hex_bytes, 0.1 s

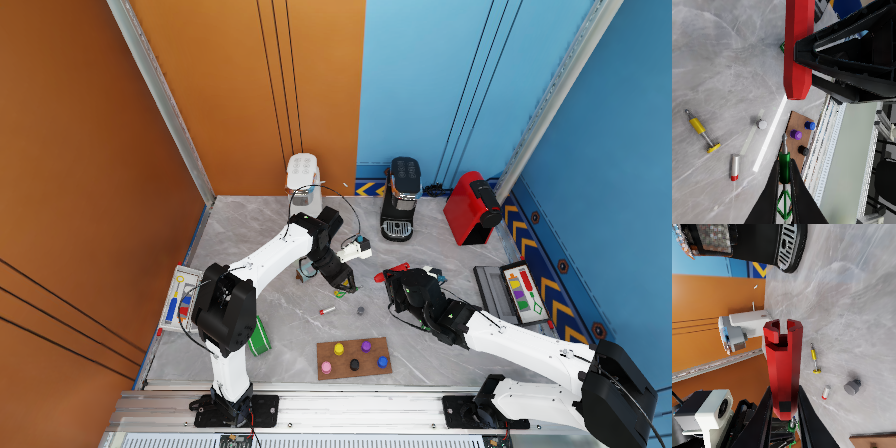R 138 714 414, -36 50 79, 20 87 -46, 24. L 39 724 386, 57 78 -25, 36 -51 -78, 11. Camera 877, 0 76 64, 100 0 0

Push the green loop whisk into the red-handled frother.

800800800800800800FE98257FD8117FE8077F9FFF
